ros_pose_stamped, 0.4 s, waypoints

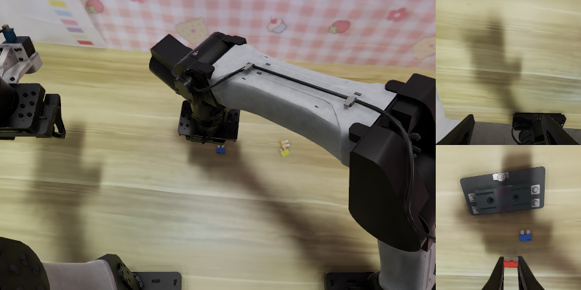R 283 80 60, 3 3 -100, -12 -99 -3, 17. L 237 347 190, 0 1 -100, 0 -100 -1, 76. Camera 43 61 622, 37 0 -93, 0 -100 0
right_pose: {position: {x: 0.2830, y: 0.0800, z: 0.0598}, orientation: {x: -0.998, y: 0.060, z: -0.013, w: 0.016}}
right_gripper: {position: 0.0171}
left_pose: {position: {x: 0.2370, y: 0.3465, z: 0.1903}, orientation: {x: -1.000, y: -0.002, z: 0.001, w: 0.003}}
left_gripper: {position: 0.0757}

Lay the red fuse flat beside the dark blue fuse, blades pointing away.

right_pose: {position: {x: 0.2777, y: 0.1003, z: 0.0192}, orientation: {x: -1.000, y: -0.011, z: 0.007, w: -0.007}}
right_gripper: {position: 0.0119}
left_pose: {position: {x: 0.2368, y: 0.3468, z: 0.1901}, orientation: {x: -1.000, y: -0.002, z: 0.001, w: 0.004}}
left_gripper: {position: 0.0756}
